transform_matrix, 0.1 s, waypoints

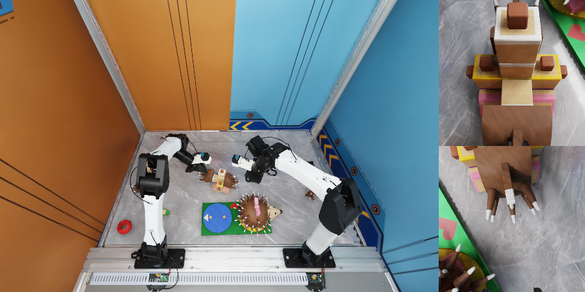R 302 -77 153, 15 26 -95, 90 -44 2, 30. L 374 131 97, -20 -73 -65, -96 28 -1, 7. Camera -124 56 884, 65 0 -76, 0 -100 -1
right matrix: 0.411 0.900 0.146 0.302 0.861 -0.435 0.263 -0.077 0.300 0.018 -0.954 0.153; gripper: 0.030
left matrix: -0.192 -0.960 -0.203 0.374 -0.621 0.279 -0.732 0.131 0.760 -0.015 -0.650 0.097; gripper: 0.007

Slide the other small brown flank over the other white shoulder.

right matrix: 0.404 0.904 0.142 0.303 0.863 -0.428 0.267 -0.077 0.302 0.015 -0.953 0.153
left matrix: -0.190 -0.960 -0.206 0.371 -0.622 0.280 -0.731 0.123 0.760 -0.011 -0.650 0.096; gripper: 0.000
